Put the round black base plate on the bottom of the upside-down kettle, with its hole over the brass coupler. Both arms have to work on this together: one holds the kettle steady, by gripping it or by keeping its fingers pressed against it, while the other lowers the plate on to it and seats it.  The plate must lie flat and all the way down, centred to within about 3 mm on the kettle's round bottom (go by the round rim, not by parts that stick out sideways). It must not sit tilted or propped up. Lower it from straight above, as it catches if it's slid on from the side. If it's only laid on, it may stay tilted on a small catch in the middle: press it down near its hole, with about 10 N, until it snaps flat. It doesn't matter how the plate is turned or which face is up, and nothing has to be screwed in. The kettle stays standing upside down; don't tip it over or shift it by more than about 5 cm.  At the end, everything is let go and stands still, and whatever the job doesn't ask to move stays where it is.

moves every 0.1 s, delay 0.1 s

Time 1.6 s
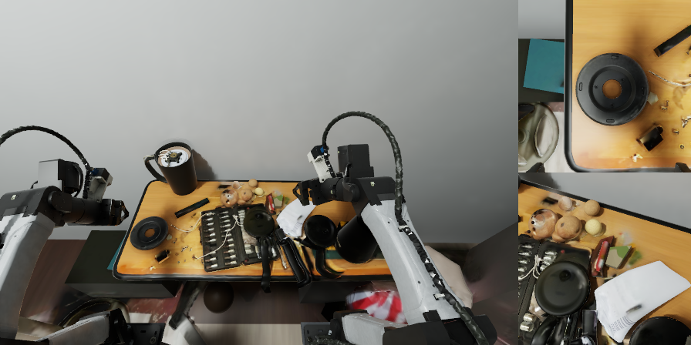C549 R536636355461571558590515541094 L400647337502589545600498501074

R461495526515486511500 L495517505506499501500
R461494526517484512500 L494520506506498502500
R457495527518482513500 L494525506506498502500
R454495527519480514500 L494526507506498502500
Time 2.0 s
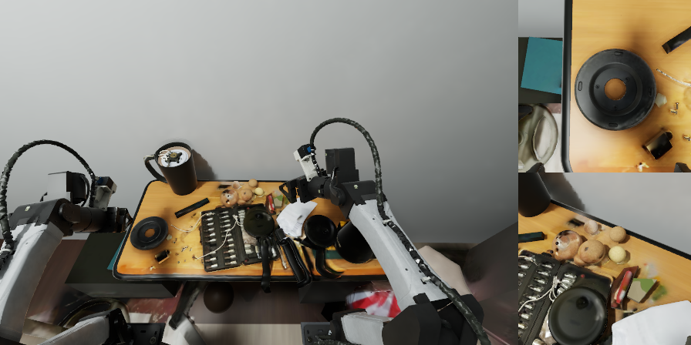C549 R526638361449562560583518553094 L400656337501589546600498502074

R453492527521479514500 L494525508507498502500
R453491525522478514500 L493524508508498502500
R452491524521480512500 L493519509508498502500
R451491524519482510500 L493515509508498502500
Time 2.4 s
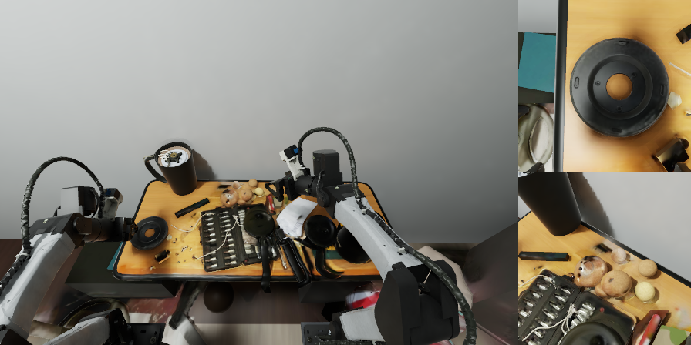C549 R514643368433548556571520568094 L399668336500589546600498502074

R451492523518485509500 L494512510508499502500
R452494523516487509500 L494511509507499501500
R454492524516488509500 L495511507506499501500
R454491525516489509500 L495510507506499501500
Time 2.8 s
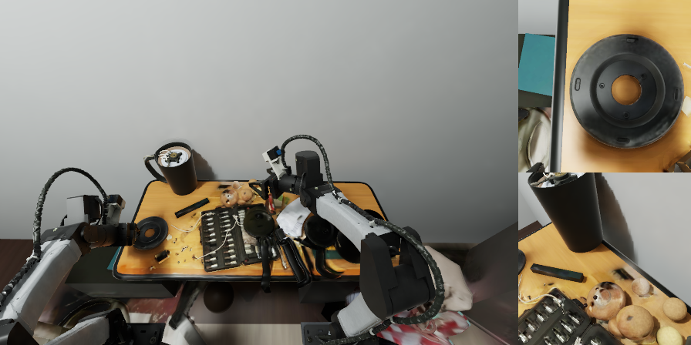C549 R501648374423539550559517579094 L398674337499587549600499504074

R467483520514492508500 L496506506505499501500
R467483519514492509500 L496506506504499501500
R465486519513491509500 L496507506504499501500
R457492522513489509500 L496511504503499501500
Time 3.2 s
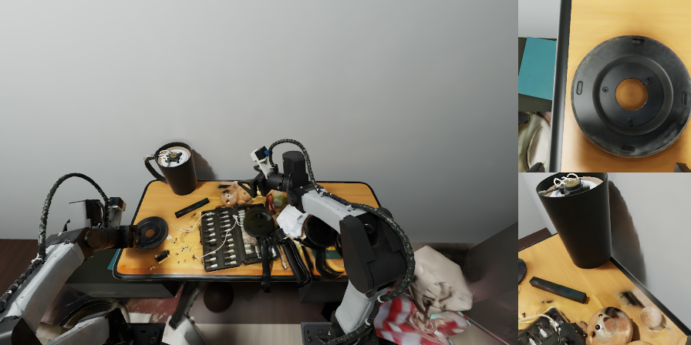C549 R491651380418531547553513584094 L398677338498586552600500504074

R466494515510491507500 L497509503
R467494514510491508500 L497508504
R467491515511491508500 L496507505503499501500
R465492517512490509500 L497509503
